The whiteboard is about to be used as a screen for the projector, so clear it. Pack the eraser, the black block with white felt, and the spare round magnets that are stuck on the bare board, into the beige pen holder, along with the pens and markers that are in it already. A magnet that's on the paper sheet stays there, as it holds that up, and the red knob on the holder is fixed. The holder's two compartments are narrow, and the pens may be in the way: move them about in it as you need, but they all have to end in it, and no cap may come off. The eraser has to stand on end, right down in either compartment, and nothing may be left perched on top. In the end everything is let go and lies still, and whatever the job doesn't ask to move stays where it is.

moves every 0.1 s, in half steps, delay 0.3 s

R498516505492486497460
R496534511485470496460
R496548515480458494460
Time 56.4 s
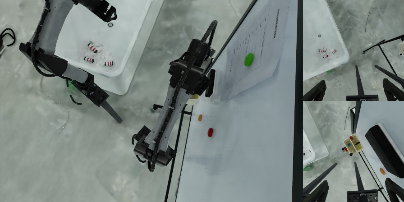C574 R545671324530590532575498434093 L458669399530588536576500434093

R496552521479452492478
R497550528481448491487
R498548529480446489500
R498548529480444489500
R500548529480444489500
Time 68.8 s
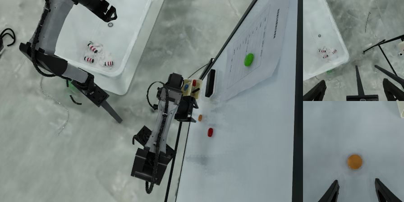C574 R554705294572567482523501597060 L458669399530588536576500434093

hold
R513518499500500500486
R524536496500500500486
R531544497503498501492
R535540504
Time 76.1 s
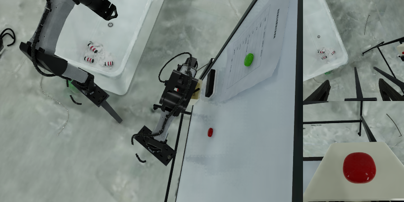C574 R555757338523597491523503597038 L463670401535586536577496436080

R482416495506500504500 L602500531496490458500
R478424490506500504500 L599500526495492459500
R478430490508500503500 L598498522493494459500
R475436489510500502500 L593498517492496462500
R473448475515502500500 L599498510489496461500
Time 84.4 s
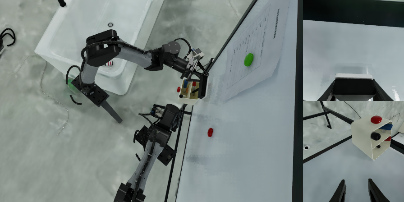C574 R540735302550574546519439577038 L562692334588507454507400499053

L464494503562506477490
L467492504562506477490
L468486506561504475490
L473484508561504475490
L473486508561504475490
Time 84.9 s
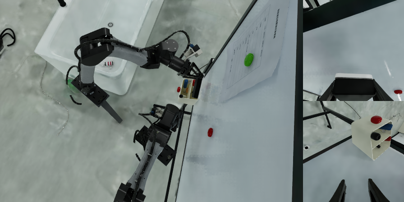C574 R540735302550574546519439577038 L558696334587516454499406465054

L474486510563504474490
L473488508564504476490
L473488508563504474490
L474486505561504475490
L475488503561506475490
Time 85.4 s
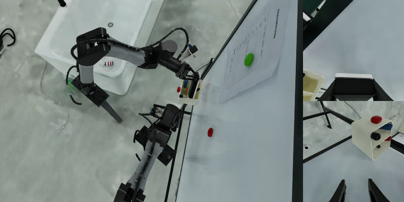C574 R540735302550574546519439577038 L556700336588525460491426433054

L474490501562506477490
L474490501561506475490
L474490501561506475490
L474488501561506475490
L478482501556506473490
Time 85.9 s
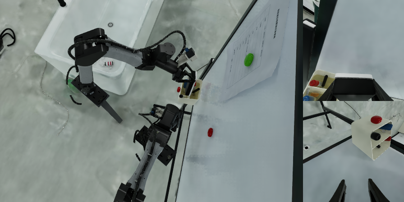C574 R540735302550574546519439577038 L553706338590531468486451414054

L483470501547506472490
L487464501538506472490
L487460501532506475490
L487462499529506476490
L486464498527506477490
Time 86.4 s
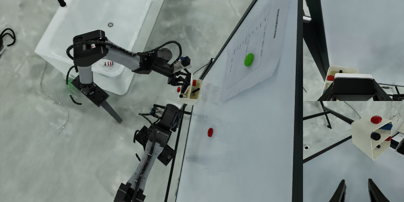C574 R540735302550574546519439577038 L550713339590536476482481404054

L486464498527506477490
L489460496521506478490
L493454494514506478490
L495452494509506481490
L494454492505506482490
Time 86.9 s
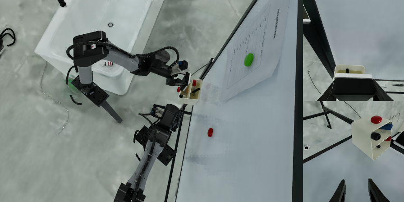C574 R540735302550574546519439577038 L548715340591537480481494402054

L491456491503504483490
L491456491502504484490
L494460492502504486490
L499468494501504488490
L500484496500504496490
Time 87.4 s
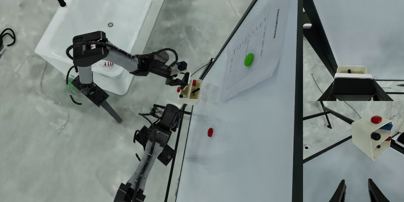C574 R540735302550574546519439577038 L548713340592534480480498402053

L498500496
L497506497
L497506499
L498506501
L498506501
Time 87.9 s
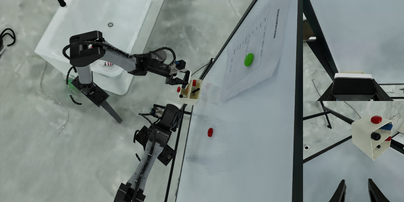C574 R540735302550574546519439577038 L548708339593528478478500403053

L499506503
L499504503
hold
hold
hold
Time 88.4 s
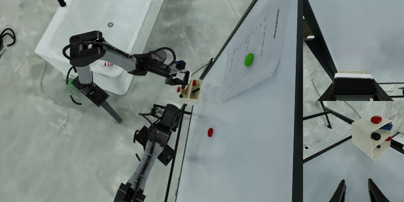C574 R540735302550574546519439577038 L548709339593530478477499403053

hold
L501496502
L525502491
L549508482
L575514473
L590532466
L575544471
L559562480498494505490
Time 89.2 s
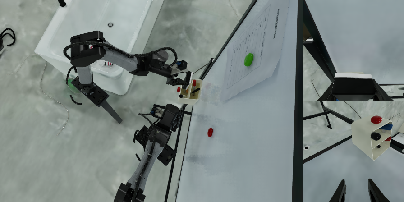C574 R540735302550574546519439577038 L555707336593528477476500403053

L548574485497494503490
L535582491
L524580496
L514566496
L507560497499496494490
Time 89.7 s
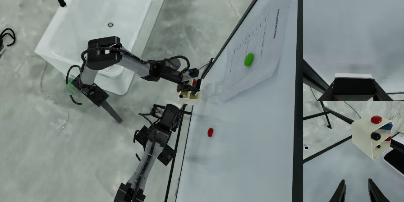C574 R540735302550574546519439577038 L563720332592532477476499403053

L500568496499498494490
L495578494
L494572492
L495564494
L498550495
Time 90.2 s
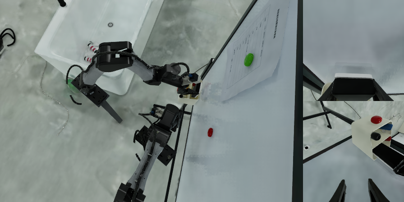C574 R540735302550574546519439577038 L564730332593530478477500403053

L499548494
L497550493
L495546494
L495542494
L495544494
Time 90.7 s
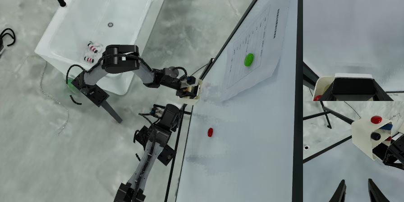C574 R540735302550574546519439577038 L563735332593529478477500403053

L495548494
L495552494
L495546494
L495538494
L497530493
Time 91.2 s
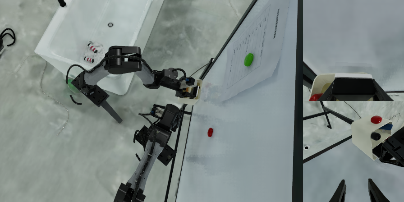C574 R540735302550574546519439577038 L563738332593528478477500403053

L497530493
L495530494
L495532494
L496528495
L497516499
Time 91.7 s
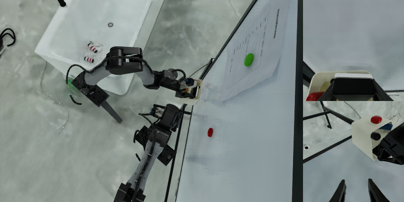C574 R540735302550574546519439577038 L563740332593528478477501403053

L498508501
L498508501
L498508501
L498508501
L498508501
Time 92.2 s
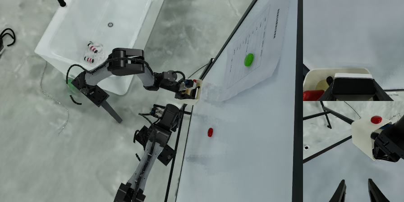C574 R540735302550574546519439577038 L563742331593528478477500403053

L498508501
L498508501
L498508501
L498506501
L498508501
L498506501500500504514
L498506501499500503511
L498506501499500503510
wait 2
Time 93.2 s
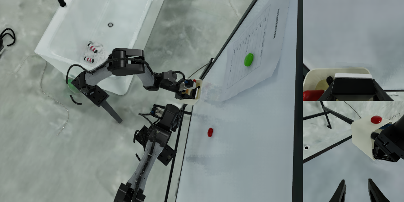C574 R540735302550574546519439577038 L563742331593529478477499403065

hold
L492474501
L486444504
L482400504501500502495
L487350506502500495495
L502354505501500488500
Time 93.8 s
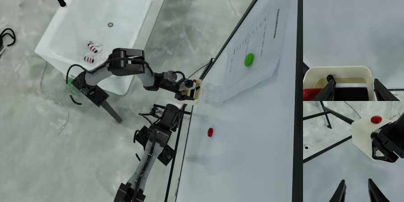C574 R540735302550574546519439577038 L560743331592533478478498403064

L502348504501500488500
L495362504
L493344503
L499356503502500490500
L501342502501500488500
